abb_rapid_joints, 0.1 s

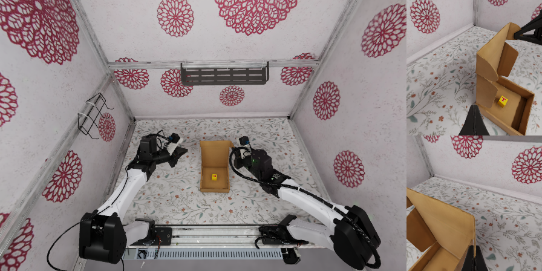R joints 35 66 38 11 5 5, 327 -94 225, 84 46 -29, 48 -88 -3, 2. L joints -7 70 48 -10 45 22, 319 138 230, 49 -79 -38, -85 -53 2, 0. Camera -126 41 891, 63 1 -78, -1 -100 -2
T_ROB_R: MoveAbsJ [34.8,66.5,37.7,10.6,5.3,4.7], vmax, fine, tool0;
T_ROB_R: g_MoveTo 1.9;
T_ROB_L: MoveAbsJ [-7.3,70.4,48.3,-10.3,45.5,22.3], vmax, fine, tool0;
T_ROB_L: g_MoveTo 0.0;

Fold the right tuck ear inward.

T_ROB_R: MoveAbsJ [34.9,67.1,38.7,9.9,6.0,3.8], vmax, fine, tool0;
T_ROB_R: g_MoveTo 0.0;
T_ROB_L: MoveAbsJ [-5.3,79.8,57.3,-19.8,55.1,37.0], vmax, fine, tool0;
